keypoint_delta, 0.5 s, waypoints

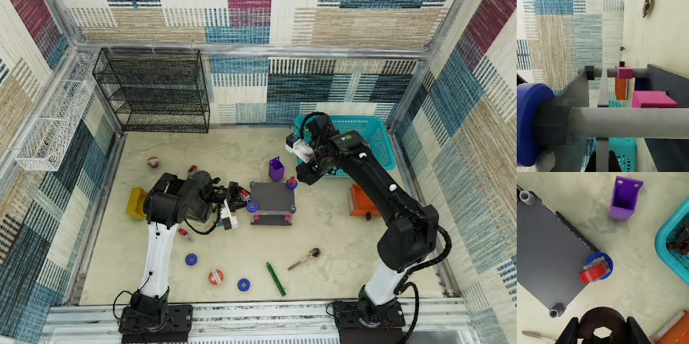R 151 775 533, -25 93 29, 74 -1 68, 37. L 1 901 513, 99 0 -15, 0 100 1, 6. Camera 982, 1 82 57, 100 -1 0

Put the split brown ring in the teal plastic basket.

R532506559492492511480493505 L499506498500496503500507505
